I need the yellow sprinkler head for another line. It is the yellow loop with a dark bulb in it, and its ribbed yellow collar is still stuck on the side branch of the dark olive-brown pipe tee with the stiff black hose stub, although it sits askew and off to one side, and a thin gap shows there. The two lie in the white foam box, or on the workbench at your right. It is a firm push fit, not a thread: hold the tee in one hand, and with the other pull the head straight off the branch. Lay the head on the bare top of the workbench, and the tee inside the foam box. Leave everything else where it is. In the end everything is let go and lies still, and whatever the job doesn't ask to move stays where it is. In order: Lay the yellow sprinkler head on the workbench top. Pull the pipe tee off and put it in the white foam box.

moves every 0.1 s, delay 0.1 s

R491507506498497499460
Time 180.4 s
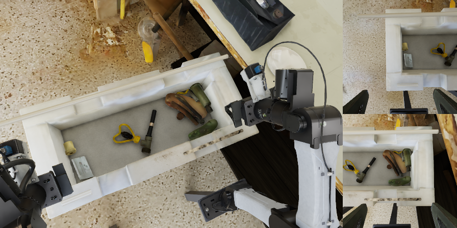C570 R576651312482588544592499539081 L450654259483589542592500538092

R483514513497493498460
R467527521494487496482
R456537526493483495500
R449544523492481494500
R448546519493481493500
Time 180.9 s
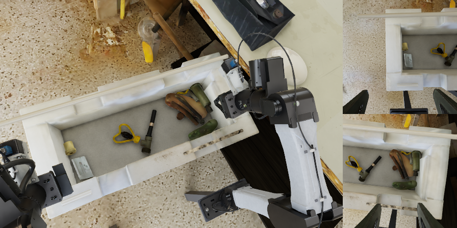C570 R562663320478592532584501554053 L450654259483589542592500538092

R448546512494481492500
R448547507495481492500
R449549501495481491500
R450550497495481491500
R451552492495481491500
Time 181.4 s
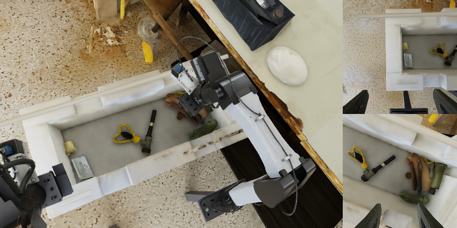C570 R538683322480596517566500575053 L450654259483589542592500538092

R452552489496481491500
R455553483496481491500
R457554479496481491500
R461555474496481491500
R462556472497481491500
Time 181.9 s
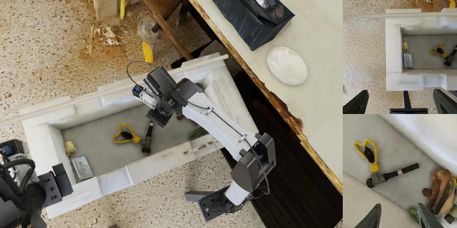C570 R518706313488599505545501589053 L450654259483589542592500538092

R470549473498483492500
R476544475498485493500
R484533481499489494500
R488526486500491495500
R494516492501494497500
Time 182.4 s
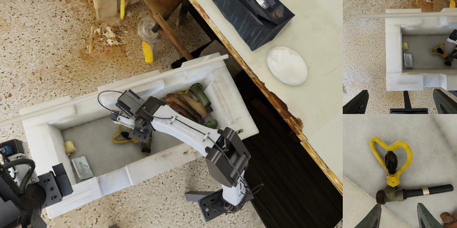C570 R508722303496600499528502596053 L450654259483589542592500538092

R497509497501496498500
R499505501
R499504501
R499504501
R499504501
R499503501
R498502501
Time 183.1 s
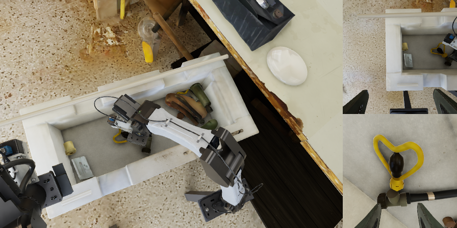C570 R508724302498600499525501597053 L450654259483589542592500538092

R498500501
R498499501
R498499501
R499499501
R498499501
R499499501
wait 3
R498509498
R497520496
R500531493499500500500
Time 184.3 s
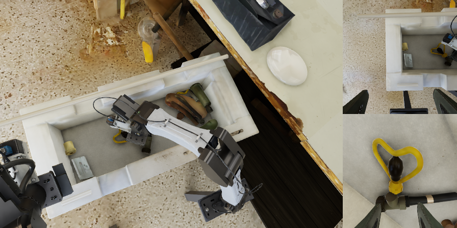C570 R505726303494600502524499597053 L450654259483589542592500538092

R507538489497500497500
R510536490497500496500
R509531491497501497500
R508523492498501498500
R508518493498501497500
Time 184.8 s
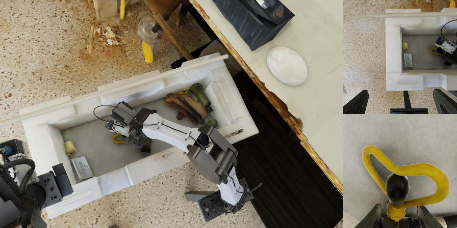C570 R505738302494600502523499597053 L450654259483589542592500538092

R508513493497501497500
R508509494498501498500
R507506495
R507504495
R507504495
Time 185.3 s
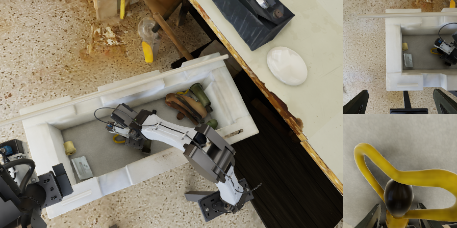C570 R505740301495600502523500597053 L450654259483589542592500538092

R507504495
R506502496
R503500498
R502500498
R503500498
R503500498
R503500498
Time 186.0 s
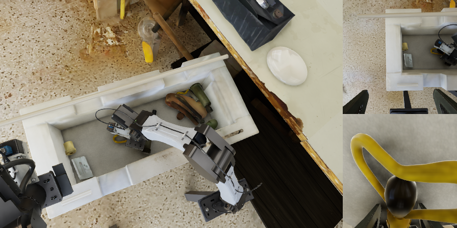C570 R507741301496600501523500597053 L450654259483589542592500538092

R502500499
hold
hold
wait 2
R501500500500500499460 L500500500500500500460
R501500500500500500460 L500500500500500500460
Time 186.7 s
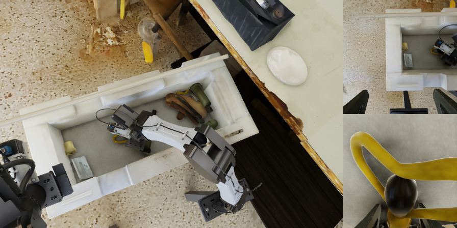C570 R507741300496600501524500597031 L450654259483589542592500538071

R499500500500500500469 L500500500500500500476
R500500500500500500473 L500500500500500500494
R500500501500500500473
R499500501500500500473
hold
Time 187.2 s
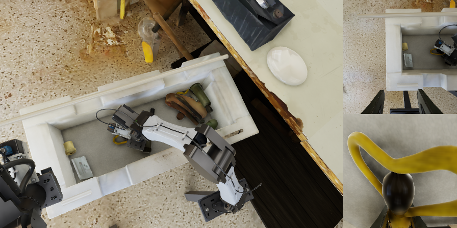C570 R507741300496600500524501597027 L450654259483589542592500538047

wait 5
R498491501
R498482502
R494465505499504502490
R485447511500508507490
R475426519499520513490
R473411523496530517490
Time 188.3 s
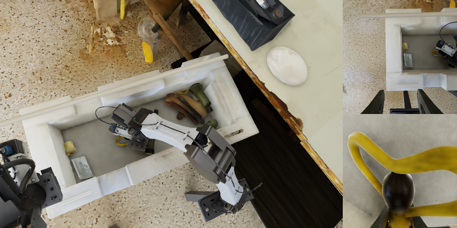C570 R509733298503600494529505596027 L450654259483589542592500538047

R473402526494539519490 L504501509504499499500
R475402524491543520490 L508502517507498497500
R481405516488545519490 L518503530513497493500
R486407511486545519490 L528502539518497489500
R490415507485545518490 L537502541520497485500
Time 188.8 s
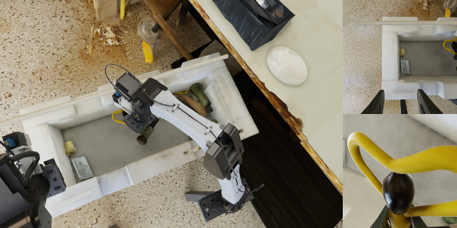C570 R505703306486597483571522567027 L453655269484584552592493539047

R492421506484545518490 L543501538520497482500
R493432503481544517490 L547500534519497479500
R494440502479544516490 L550500531518498477500
R494447502476542515490 L553499526516499475500
R494450501475541515490 L555499522514501474500
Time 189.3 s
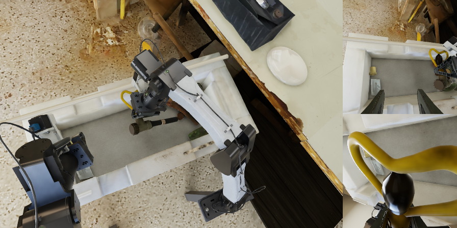C570 R505686310461588474591542505027 L471657287502567574586461532047

R495454502473540515490 L557498517512502472500
R496457501471539514490 L559498513511504472500
R498464499471534512490 L554497506509504473500
R498470498473529511490 L548497502506505476500
R498472497478522510490 L537496498504504480500
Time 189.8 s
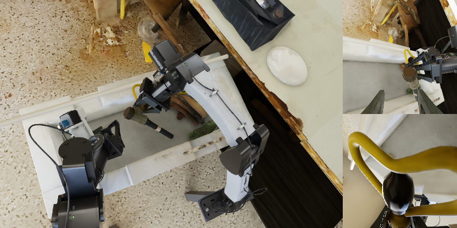C570 R504680313442576470578543455027 L490658294523552582573435521047

R499471496482517509490 L530496497503504484500
R499472496489511508490 L520496496502503490500
R499474496495506507490 L512495496501502494500
R499476496499503507490 L507494497501501497500
R500477496501502507490 L506494497502501498500
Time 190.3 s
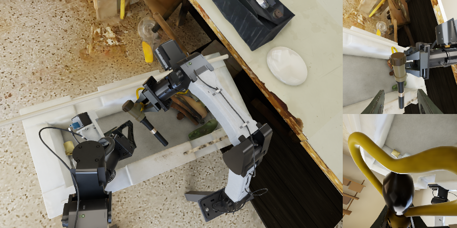C570 R504678312436570467570535438027 L496658294530548583565426519047

R500477497502501506490 L506494497502502498500
R501477497502501506490 L505494497502502499500
R500480498502501506490 L504495498
R500487499501500504490 L503497499
R500495499 L502498500
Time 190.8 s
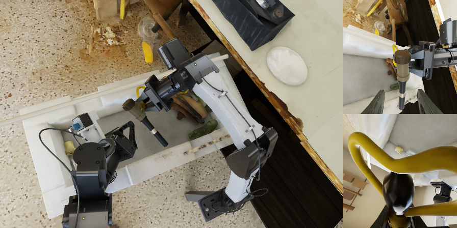C570 R504672312432566470567541438027 L498657293532546583564425517047

R500502500
R500503501
R500503501
R500503501
R499503502
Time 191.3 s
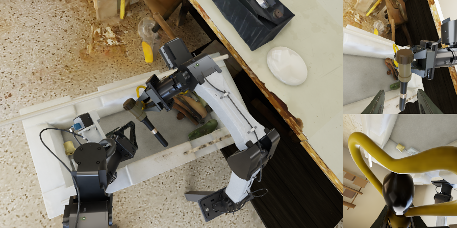C570 R504672311432566469567540437027 L498657293532546583564425517047

R499503502
R499503502
R499502502
R499502502
R499502502
R499502501
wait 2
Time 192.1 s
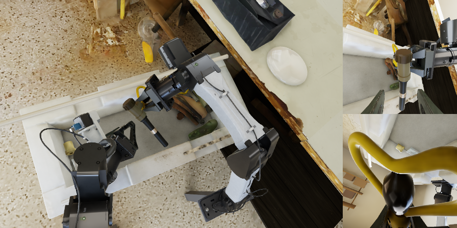C570 R504672311432566469567539437027 L498657293532546583564425517047

hold
L505504509502497500500
L510508518504495500500
L511519524502493499500
L506529528497491499500
L502532527495492499500
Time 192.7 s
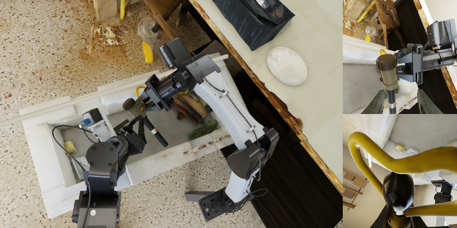C570 R504672311432566469567540437027 L504655300533537587563423509047

L500528524495493500500
L498523518495494500500
L497521515495495501500
R497496496 L496518511496496501500
R496494494499499503490 L495515509496496501500
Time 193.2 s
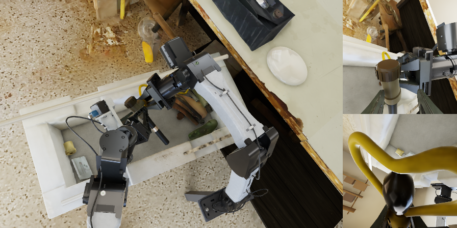C570 R505674314433569471567539437027 L506660306531538587562423512047

R495493493499498504490 L495514507496496501500
R496493492498498503490 L495514507496496501500
R496494492498498503490 L495514507496497501500
R496494492498498503490 L495514507496497502500
R496494492498499503490 L495513506497497502500
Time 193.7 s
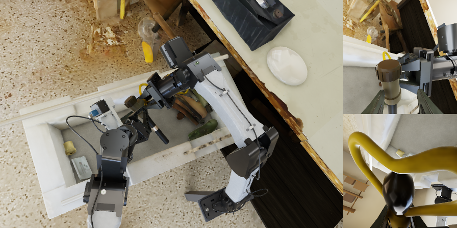C570 R505674314433569472567540437027 L505660306530538588562422512047

R496494492498499503490 L495513506497497502500
R497494492498499503490 L496513506496497502500
R498495492498499502490 L496514505496498501500
R498495492 L496514505496498501500
R498495492 L497514505496498501500
R498495492 L497514505496498501500
R498495492 L497514505496498501500
R504501500 L499509503
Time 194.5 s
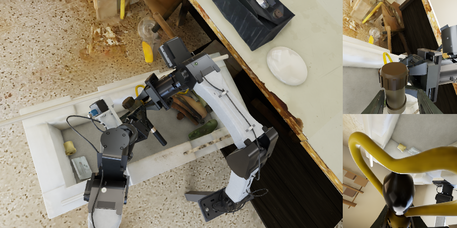C570 R501670309429561465567542439027 L505663307528540587562424516047

R513510514503505493490 L499502500
R514515517503506492490
R512514516504505492490
R509513513504504493490
R505510509504502494490
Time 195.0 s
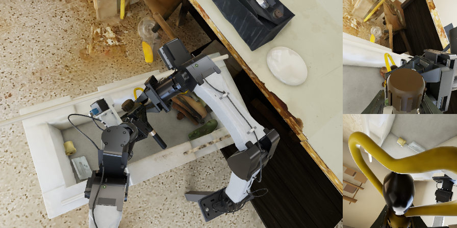C570 R503671310430563467566541438027 L505663307528541587563424516047

R503507507503502496490
R502505505502501497490
R501503503
R500502502
hold
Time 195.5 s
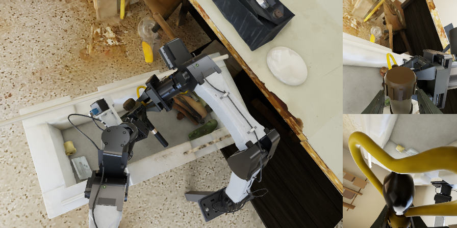C570 R504672311432567470567540438027 L505663307528541587562424516047

hold
hold
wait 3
L499500500500500500460
L499500500500500500460
L500499500500500500474
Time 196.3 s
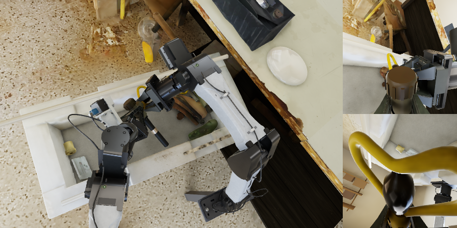C570 R504672311432567470567540438027 L504663307527541587562424516026

L500499500500500500473
L500499500500500500473
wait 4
R500501504
R501502507
R503504510
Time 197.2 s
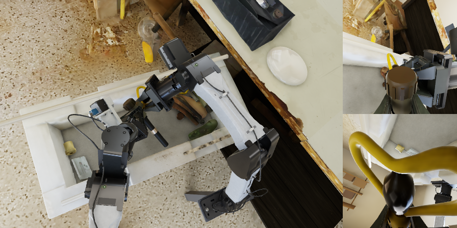C570 R504673312432566468567539437027 L504664307526541587563424517026

R506506514
R507508517 L501498500
R509510520503501499490 L502498500
R510512524504501499490 L502498500
R512513527505502498490 L502498500
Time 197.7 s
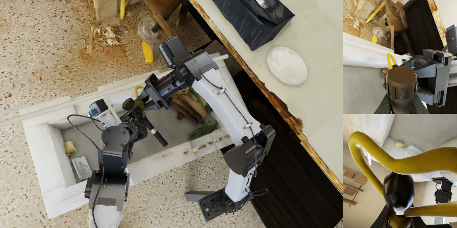C570 R503672312431562464567538437027 L504664308525542587563424518026

R514516530506502497490 L503498500
R516517534507503496490 L504497499
R518518535508503496490 L504496499
R519519537510504495490 L504496498501503499490
R519519536510505494490 L505495498501503499490
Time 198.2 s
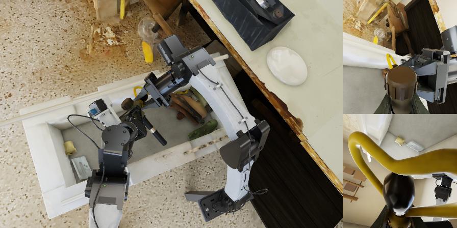C570 R502673313430559460568537437027 L503665308524542587563425519026

R519518535511505494490 L506495497501503499490
R520519535511505493490 L506495497501503498490
R520519535511505493490 L505495497501503498490
R520519535511505493490 L505496497501503498490
R520519535511506493490 L505496497501503498490
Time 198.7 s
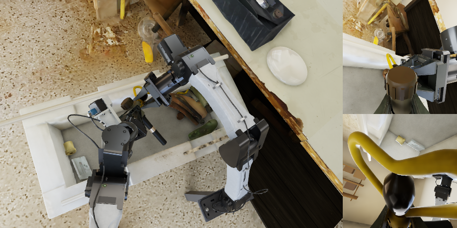C570 R502672313429558459568538437027 L503664308523542588563425519026

R520519534511506493490 L505496497501503498490
R519519533511505493490 L505496497501503498490
R513513516506502494490 L503497498
R500505500503498497490 L501497498
R495498494502497500490
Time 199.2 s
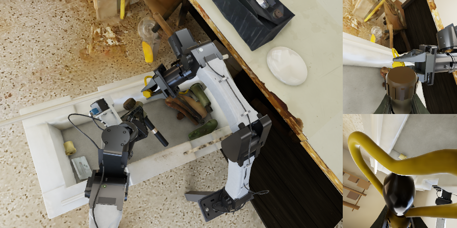C570 R509678324431567471566539436027 L505663308527541587562424516026

R494497493
R496498494 L499502500
R498498497 L499502501
R500498498 L499502500
R500498498 L499502501
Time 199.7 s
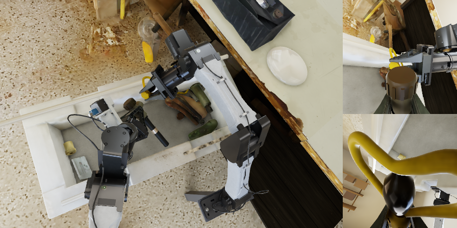C570 R508678323432567470567540438027 L505663307528540587562423516026

R500498499 L499502501
R500498499
R500498499
R500498499
R500498499
hold
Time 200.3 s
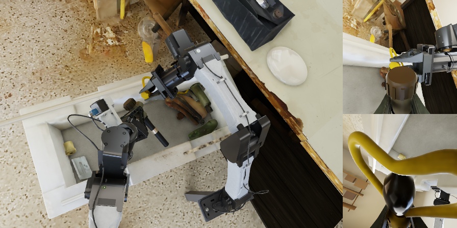C570 R508678323432566470567540437027 L505663307528540587562423516026

hold
R508489502502502500490 L496509504496496499490
R516479504504505501490 L492518507493493496490
R531460505509508502490 L486534513487486492490
R547443506513512502490 L480547517482481489490
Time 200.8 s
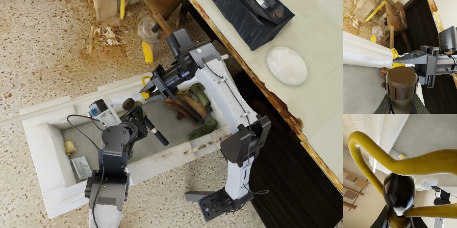C570 R510675324430566473565543437027 L503667309524543587559422522026

R556435503516514501490 L476554518480477488490
R558439499517515500490 L474553516480474488490
R557448493516515499490 L470549515482472488490
R558454489514516497490 L468545515484470489490
R559457484514517496490 L466541514487468490490
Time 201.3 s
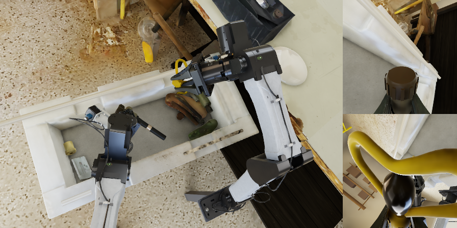C570 R532647323424565502550560438027 L496693312508566574536429560026

R559458481515518496490 L466539512488467491490
R564464483514522495490 L465540509489466492490
R569471488512525494490 L464542507489466493490
R574486503506530493490 L466543505491467495490
R576497516502532493490 L467544503492468497490
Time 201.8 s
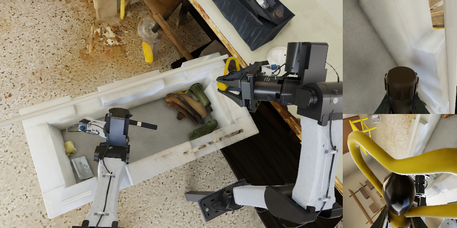C570 R558629316431562537533573439027 L485714312489580559503441581026

R578506524497533494490 L472541503495473498490
R580509523495533495490 L475537504497478499490
R581508518495532496490 L481530506500484500490
R582507515495532496490 L486528504500489501490
R582506508495532497490 L489523502499493501490
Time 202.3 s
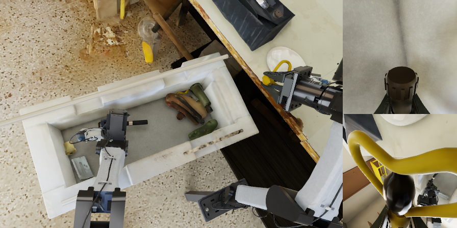C570 R590630324455566561507570429027 L480730312478583551482445582026

R582505502494532497490 L491522498498495501490
R582505494494532498490 L492517496498496501490
R583506489494532498490 L492513495497497501490
R575509484494529498490 L492511494497497501490
R567512482495526498490 L492510495497498502490
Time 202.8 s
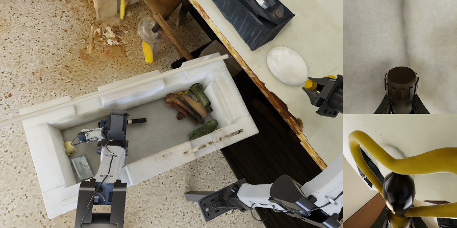C570 R622631322484570570478566428027 L479733313477583551480445581026

R551517484496521499490 L492510495497498502490
R540524487496517499490 L492510495497498502490
R523525490495511500490 L494508496497498501490
R512519491497507500490 L496505497
R506510493498505499490 L498502499
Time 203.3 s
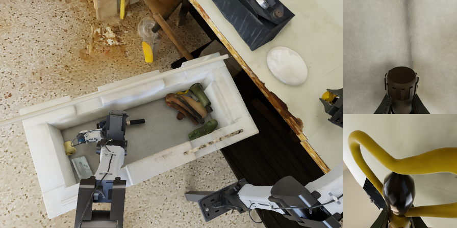C570 R635639318495572569466564431027 L477735312475584549480446582026

R505506493498505499490
R506503495499504498490
R506503495499504498490
R506503495498504499490
R506503495498504499490
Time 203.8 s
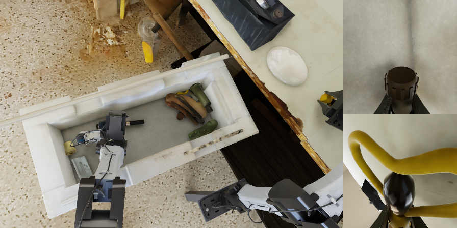C570 R635640318496572569466564431027 L477736311474584548479447582026

R506502496498504499490
R504501497 L500498502
R502501499 L500498502
R501500500 L501498502
L501498502
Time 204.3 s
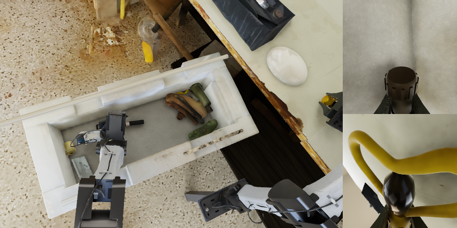C570 R637640317499573568464563431027 L477736311474584548479447582026

L501498502
L501498502
R500500501501499500517 L501498502501500500515
R500500500501499500517 L501498502501500500515
R500500500500499500515 L501498502501500500514
L501498502
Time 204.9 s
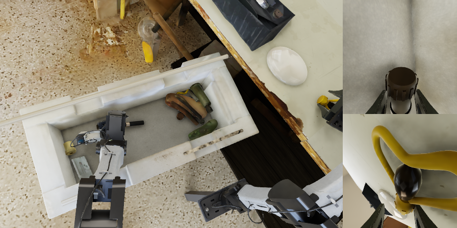C570 R637640317499573568464564432043 L477736311474584548479447582041

L501498502
L501498502
L500499502
L500498502
L500498502
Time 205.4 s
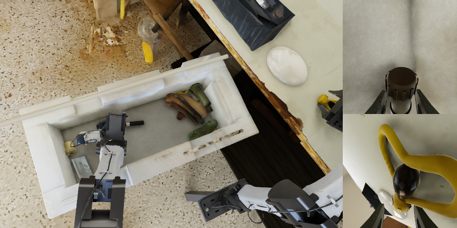C570 R637640317499573568464564432043 L477736311474584548479447582041

R499497497 L503490497
R499495493 L505482493
R499487488502500499500 L505464490
R498479486504500498500 L505447489
R496472488506499496500 L502437496503501500500
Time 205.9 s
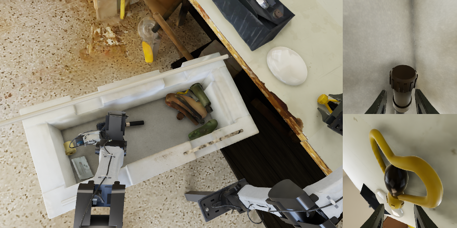C570 R637639312499574567462562431043 L477729307474586544478450584041

R493469491508498494500 L499434504504501500500
R493470494508498494500 L496441508505501500500
R492473495507498495500 L494448507505501500500
R493477497507499496500 L494461503503502500500
R494482498506499496500 L493468501
